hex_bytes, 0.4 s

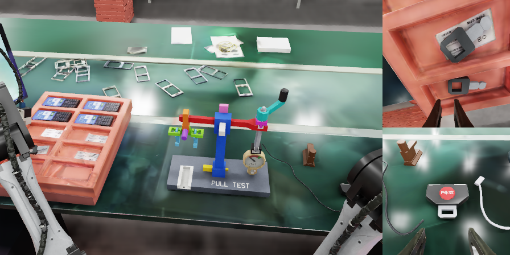R 443 697 512, 3 51 86, 100 1 -4, 54. L -489 622 626, 1 100 0, 92 -1 -38, 18. Camera 730, 0 64 76, 100 0 0

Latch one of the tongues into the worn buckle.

80080080080080080069F801805800800800800CFA
